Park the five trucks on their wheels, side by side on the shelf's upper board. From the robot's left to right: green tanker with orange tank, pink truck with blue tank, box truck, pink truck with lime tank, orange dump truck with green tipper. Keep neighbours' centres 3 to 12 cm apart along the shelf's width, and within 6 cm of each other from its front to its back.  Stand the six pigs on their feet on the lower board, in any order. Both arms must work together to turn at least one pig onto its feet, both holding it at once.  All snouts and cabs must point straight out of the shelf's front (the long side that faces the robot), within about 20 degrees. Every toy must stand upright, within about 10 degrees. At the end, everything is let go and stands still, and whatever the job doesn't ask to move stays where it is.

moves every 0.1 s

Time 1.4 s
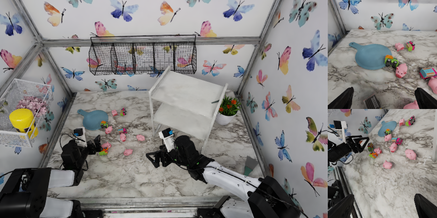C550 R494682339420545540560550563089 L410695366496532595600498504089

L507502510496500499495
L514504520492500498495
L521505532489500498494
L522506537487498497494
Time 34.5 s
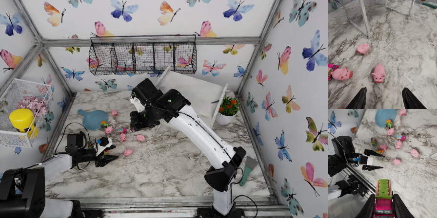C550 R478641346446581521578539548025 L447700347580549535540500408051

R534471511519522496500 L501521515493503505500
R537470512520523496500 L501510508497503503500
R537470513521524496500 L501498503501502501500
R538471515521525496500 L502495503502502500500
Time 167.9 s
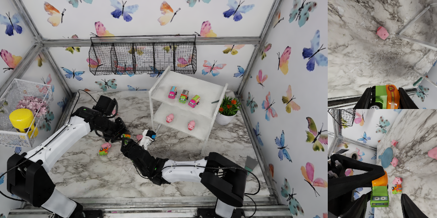C550 R464677349444532577550587500049 L461678356542589519576454545037

R500496508
R500494506
R500493506
R501494506
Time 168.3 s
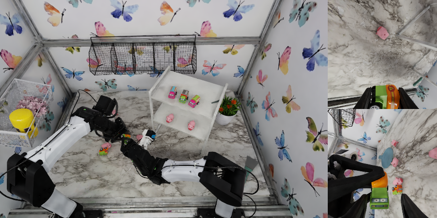C550 R464677349444532577549587500049 L461678356542589519576454545037

R501495506
R501496506
R502496506
R502496506
R502495506
R502496506
R502495506
R502495506
R502496506
R502496506
R502495506
R502496505
R502496505
R502496505
R502496506
R502496506
R502496505
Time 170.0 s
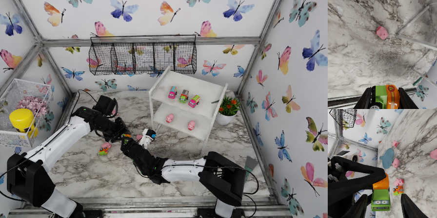C550 R464676350444531577548588500049 L461678356542589519576454545037

R501497504
R501498503
R501498503
R501496504
R500494504
R500494504
R501495504
R502498503
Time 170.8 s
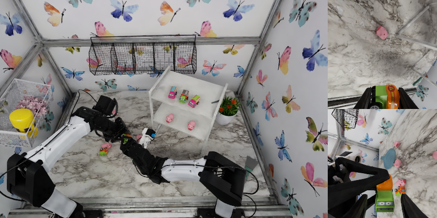C550 R463675350444530577547588501049 L461678356542589519576454545037

R502499503
R502499503
R502499503
R502499503
R502498503
R502498503
R501499502
hold
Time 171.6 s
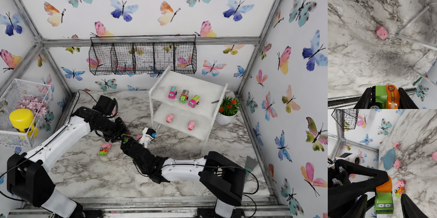C550 R464675351444530577547588500049 L461678356542589519576454545037

hold
hold
hold
hold
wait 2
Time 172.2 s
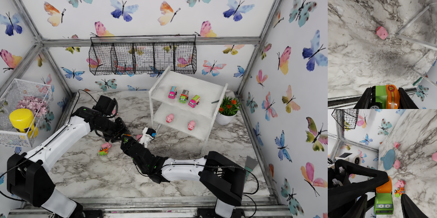C550 R464675351444530577548588501049 L461678356542589519576454545037

hold
R500499500500500500471
R500499500500500500471
R500499500500500500484
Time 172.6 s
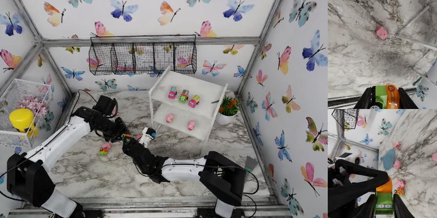C550 R464675351444530577548588501026 L461678356542589519576454545037

R501499500500500500495
R500499500500500500495
R501499500500500500495
R500499500500500500505
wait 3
R500499500500500500507 L500500500500500500520
L500500500500500500520
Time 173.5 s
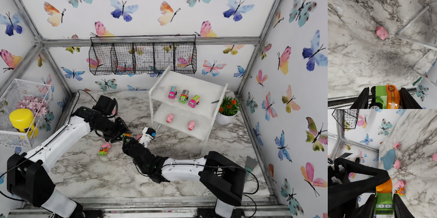C550 R464675351444529577548588501025 L461678356542588519576454545043

L500500500500500500513
hold
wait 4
R506494490500501499500 L494490497500499500500
R512487480500501497500 L487480495500498500500
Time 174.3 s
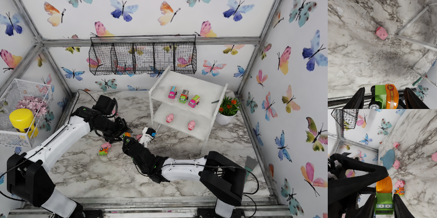C550 R464675351444530577549587501026 L461677357542588520576453545056

R518473478501504494500 L481483493499494499500
R523462478502507491500 L478489489498490498500
R523465484502509489500 L480496486497490498500
R523466490502511485500 L481506486495487498500
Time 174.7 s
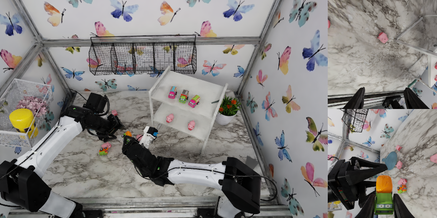C550 R467663345447531579552586501026 L455673357542587525572451550056

R525469493502512481500 L482515487493484498500
R526471493502512480500 L483518489493483497500
R529469494502512479500 L482518492495482497500
R532467494502513478500 L481516495497480497500
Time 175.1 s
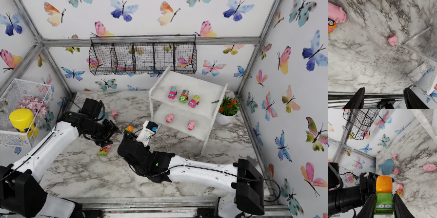C550 R471649343460536584564577498026 L449678353540588525561454564056

R531472496502512479500 L484514496498482497500
R532473498503513477500 L482515496497480497500
R532478501503514474500 L479517497497478497500
R526488501502512477500 L482515497497481498500
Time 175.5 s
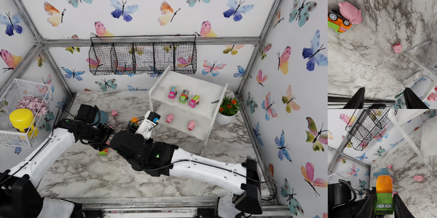C550 R477636344472537589572569494026 L445682352539588529549454574056

R528489506502513476500 L480516496497480498495
R532488510502514474500 L479517496497479498495
R526490509502512479500 L482516496497482499494
R528489514503513477500 L480517495497480498494
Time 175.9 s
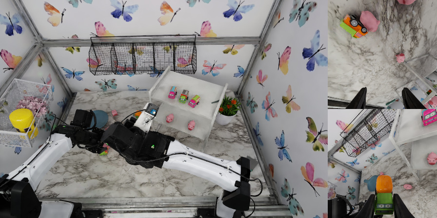C550 R482628346488539591583554488026 L439687351535588533532456584049

R532489519503514474500 L479519496497478498495
R533486528504516472500 L474523494496475497500
R535488532504516470500 L473524494495473497500
R535492534504516468500 L473523495496473497500
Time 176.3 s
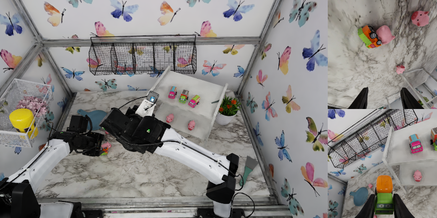C550 R489622356508537593589539477025 L432694349531588536511459591046

R533494536504515468500 L474523495496473497500
R525497526503511474500 L481516496497480498500
R521498524503510476500 L483514496498482498500
R518496522503509479500 L484513496498484499500
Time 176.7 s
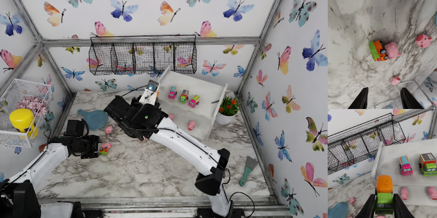C550 R496621366524531592593521468025 L427698349526588539492462592046

R516495523503509481500 L484516494497484499500
R513498521503508483500 L486514493497486499500
R511498518503507485500 L488512494497488499500
R508498514503506488500 L490511493497489500500
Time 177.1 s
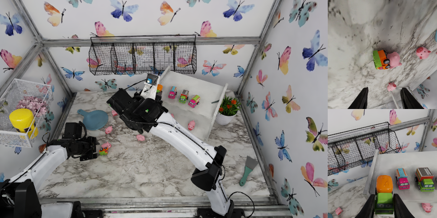C550 R499620372533527591593510464025 L423701349523588540480464591046

R506500513503506489500 L491510493498491500500
R504503512502505490500 L492511492497492500500
R503503511502505491500 L492511492497492500500
R504503510502505491500 L493510493498493500500
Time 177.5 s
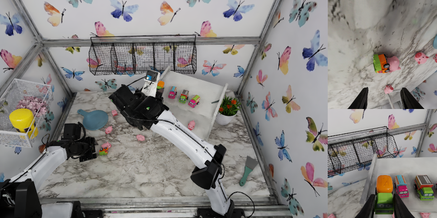C550 R501619375536524590592506462025 L422702349522588541475464590046

R504504510502506491500 L493510492497493500500
R503505509502505492500 L494510492497494501500
R501506506502504493500 L495508492497495501500
R500505504502504495500 L496508492497496501500
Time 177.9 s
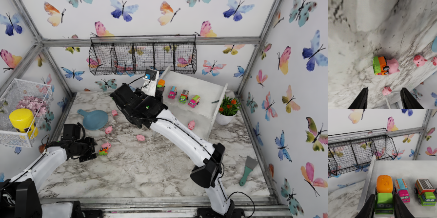C550 R501620378539522590592501460025 L421703349521588542472464589046

R501503501502503496500 L496508491497497501500
R503500500502504497500 L497508491497497501500
R503501500502503497500 L497508492497497501500
R503501500502504497500 L497508491497498501500
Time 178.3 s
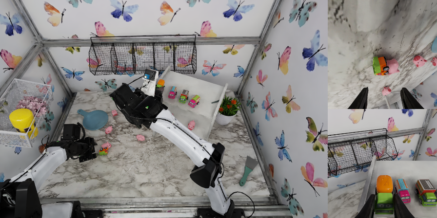C550 R501620378539521590592500460025 L421703349521588542471465589046

R503502500502503497500 L497508491497498501500
R503501500502503497500 L497508491497498501500
R503502500502503497500 L497508491497498501500
R504499499502504498500 L497508491497498501500
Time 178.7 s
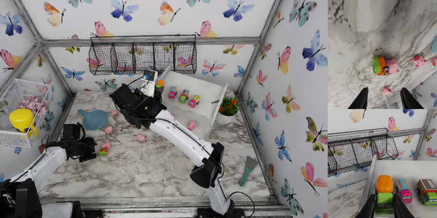C550 R500620378539521590592499460025 L421703349521588542471465589046

R505498498502504498500 L497508491497498501500
R505498498502504498500 L498508491497498501500
R504503499502503498500 L498508491497498501500
R503504499501503497500 L498507493498498501500
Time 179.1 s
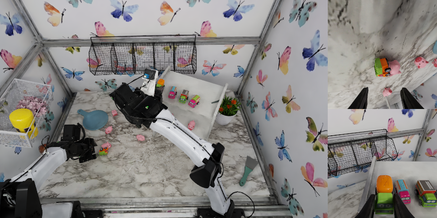C550 R500620378539521590592500460025 L421704348520589541471465589046

R503504499501503498500 L498505494
R505498498502503499500 L498505494
R504499498502503499500 L498504495
R504499499502503499500 L498504495
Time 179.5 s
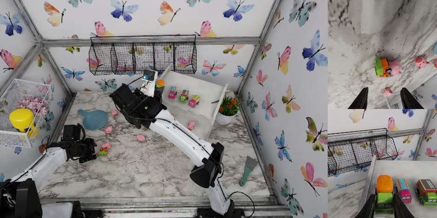C550 R500620378539521590592499460025 L421704348520589541471466589046

R504499499502503499500 L498504495
R504499499502503499500 L498504495
R504499499502503499500 L498504495
R504499499502503499500 L498504495
R504500499502503499500 L498503496
R503500499502503499500 L499501497
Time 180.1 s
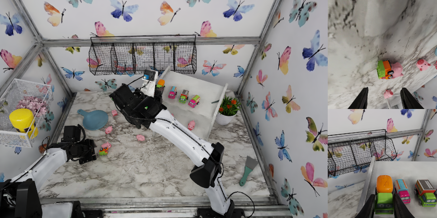C550 R501620378540520589591500459025 L420705347519589540470466589046

R502501499
R501502499
R501502500
R500503500
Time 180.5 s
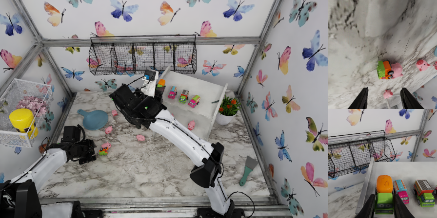C550 R501619378541519589591500458025 L420705347519589541470466589046

R500503500
R503506506498500498500 L503507504500499500500
R507509513497500497500 L507514509500498501500
R508516516497499497500 L508521513
R507516514497498498500 L507523514
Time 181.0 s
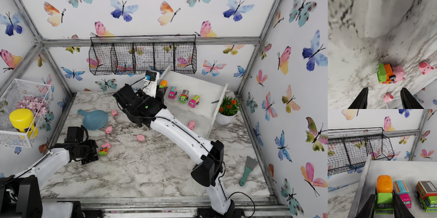C550 R504625382545519587589493456025 L421709348518590540468467589046

R504508508499497501500 L504518513
R501500504501496504500 L503513512
R500500502501496505500 L504510510
R500501502500497504500 L504510508
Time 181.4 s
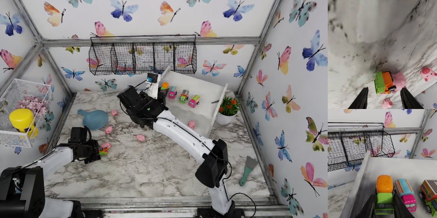C550 R505629384544520587590492456025 L422713351517590541467466588046

R500502502500497504500 L504511506
R500502501500497503500 L503508504
R500504500500497502500 L503509504
R499503499500497503500 L504509504
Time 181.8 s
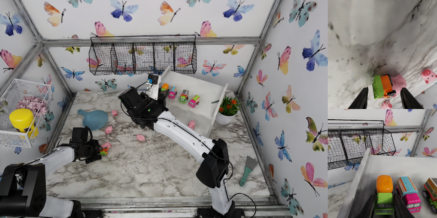C550 R505631385544520587590492456025 L422714352517589542467465588046

R499502498501497503500 L504511504
R499501498500497503500 L504509502
R499501499499497502500 L503507501
R499501499498497501500 L503504501
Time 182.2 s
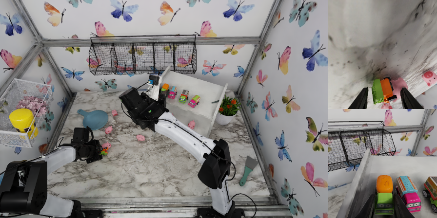C550 R505631384544519588590495456025 L422716353517589542467465588046

R499501499498497501500 L503504501
R499501499498497501500 L503505500
R499501499498497501500 L502505500
R499501499498497501500 L502505500
L502505500
L503505500
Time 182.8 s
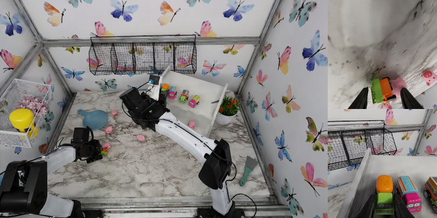C550 R505631384542521588590496458025 L422716353517589542467465588046

L503505500
L502505500
L502505500
L502504500
L502505500
L502505500
L503505500
L502505499
L502505499
L502504500
L502505500
L502505500
L502504500
L503504500
L503504500
L502504500
L503505500
L503505499
L503505499
L503505499
L503505500
L503505500
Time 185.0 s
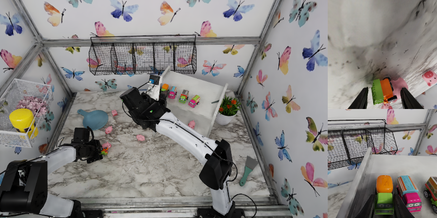C550 R505631384541521589591496459025 L423716353517589542467465588046

L502505500
L501503500
L501503500
L501503500
L501503499
L501503500
L501503500
L501503500
L501503500
L501503499
L501503500
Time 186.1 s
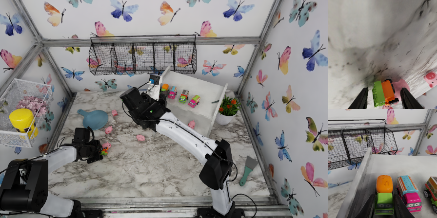C550 R505631384541521589591496459025 L423717353517589541467466588046

hold
hold
hold
hold
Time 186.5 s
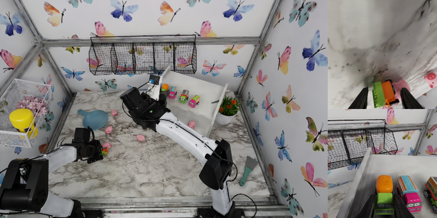C550 R505631384541521589591496459025 L423717353517590541467466588046

R500500500500500499514 L501500500499500500477
R500500500500500499514 L501500500500500500477
R500499500500500500509 L500499500500500500488
R499495501 L500499500500500500489
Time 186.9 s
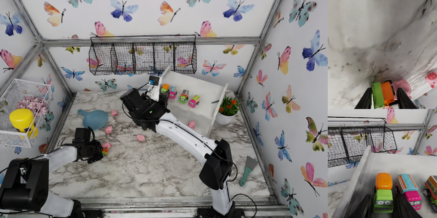C550 R505632384542522588591493459039 L423717353517590541468466588035

R499495501 L500500500500500500490
R499495501 L500500500500500500490
R499495501
R499495501
R499495501
R499495501
R499495501502500502500
R498496501502500503500
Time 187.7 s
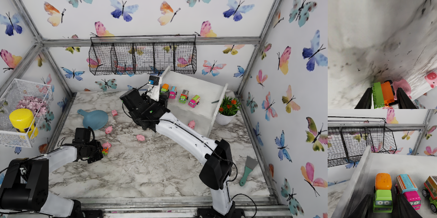C550 R505632384542522588591492459039 L423717353517590541468466588034

R498496501502500503500
R498496501502500503500
R499497501502500502500
R499497501502500502500
R499497501502500502500
R498498501502500502500
R499498501502500502500
R499498501502500502500
R499498501502500502500
R499498501502500502500
R499498501502500502500
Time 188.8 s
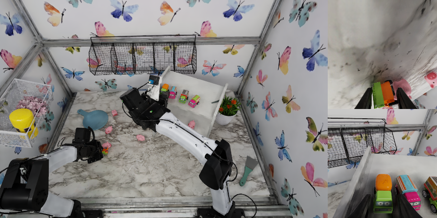C550 R505632384542521588591493459039 L423717353517589541468466588034

R499498501
hold
hold
hold
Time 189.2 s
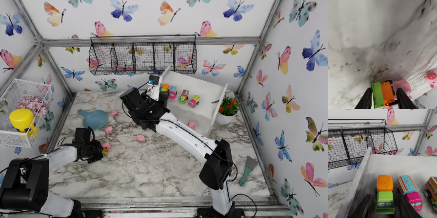C550 R505631384542521589591494459039 L423717353517589541468466588034

hold
R496488493 L498487497499500500507
R492478486 L496474495
R490473479501498498500 L503461492498503499500
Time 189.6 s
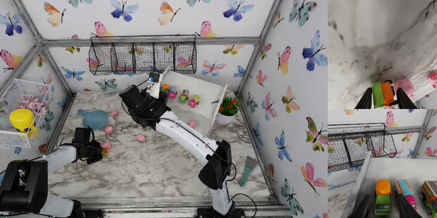C550 R505625383541520589591497459039 L423715351517591538468468589034

R487480472500496494500 L510451492499506499500
R489494474498495490500 L513455492499507498500
R493503474499492487500 L524469484494512497500
R498508474501489485500 L534481479490516496500
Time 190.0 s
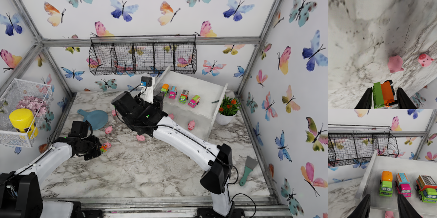C550 R500625376536519591593490465039 L425704350519591538471468590034

R500502480503491489500 L531487482491515496500
R495496483505489493500 L533488483491516495500
R490498484506488493500 L535488482490517495500
R491505486504489493500 L531489486492515496500
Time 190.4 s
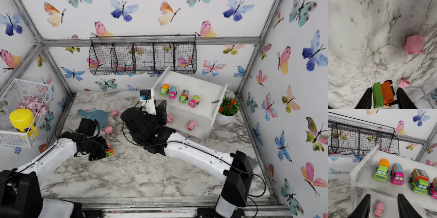C550 R502630369529514595594475475039 L435701345526593525485479597034

R488506485504487492500 L535487485492517495500
R486505484505484492500 L536486483491518494500
R489504485504486493500 L531487485492515495500
R487503483504484493500 L535486484491517494500
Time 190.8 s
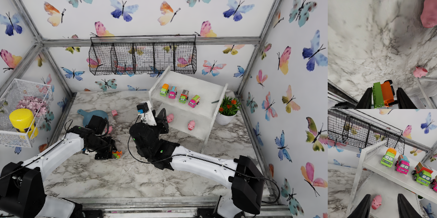C550 R500637362519509598591462486039 L447698341533594511502488599034

R486503483505483493500 L536486481490517494500
R488505484504485493500 L532487484491515494500
R486507483504484492529 L534486482490516494500
R485508482504483491529 L536486480489517494500
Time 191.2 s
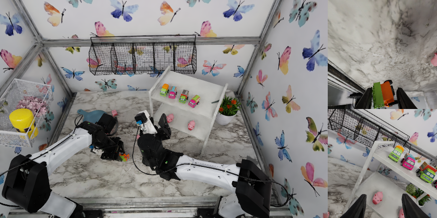C550 R499643357507506600588452497059 L457696337537593497517496598034

R487507484503484493516 L531487484491515494500
R486508482503483492500 L534486481490517493500
R485508481504482491500 L534485479489517493500
R487508482503484493500 L530486483490515494500
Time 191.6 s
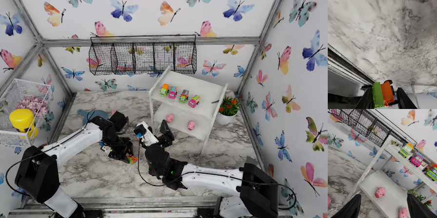C550 R498648352495505600581441507067 L467694334538591483533503594034

R486511480503483491500 L530486481490515494500
R485513478503482490500 L528486480489514495500
R484519474503479487500 L521487484491511495500
R483520472503478486500 L513490487493507496500
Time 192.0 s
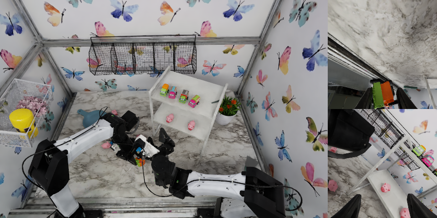C550 R497655346482505598571432516067 L475692331538588473545508589034

R483519472504477486500 L504492490495503497500
R483519471504477486500 L502492494497501498500
R483520471503477486500 L502493496497501497500
R482521470503477486500 L502493497498501497500
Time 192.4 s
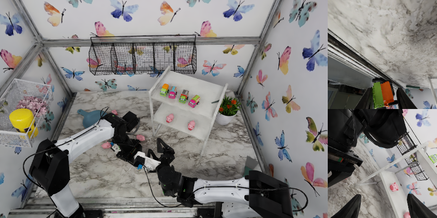C550 R495664337463509593551419528067 L476692329538588470547510588034

R483521470503477486500 L502493497498501497500
R483523469503477485500 L502493496498501498500
R484524469503477485500 L502493497498501498500
R484523469502478485500 L502493497498501498500
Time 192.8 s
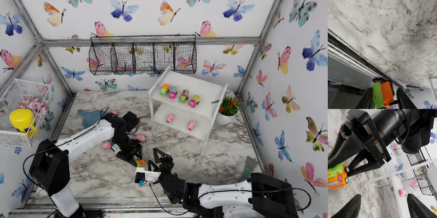C550 R493673328448514584530411534067 L476692329538588470547510588034

R487517477501482489500 L502493497498501498500
R488515479501484490500 L502493497498501497500
R489515480501485491500 L502493498498500497500
R490517480500486490500 L502493498498500497500
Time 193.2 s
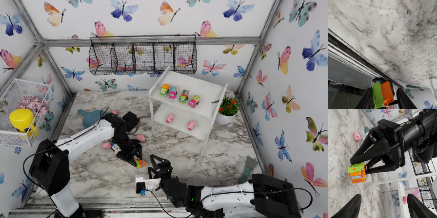C550 R491677323439519577516408535067 L476692329538587470547510588034

R491516481500487491500 L503493497498501498500
R492513484500489493500 L503493497498501498500
R493512485500490494500 L503493497498501498500
R493511487499491495500 L502493498498500497500
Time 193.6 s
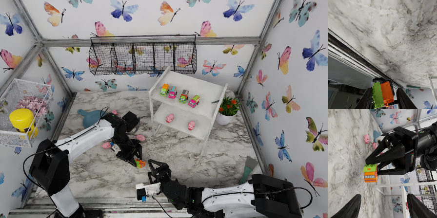C550 R490680320435522573508407535067 L476692329538587470547510588034

R493510487499491495500 L502493498498500497500
R493510487499492495500 L502494498498500498500
R494510487499492496500 L502494498
R495508489499493497500 L502494498
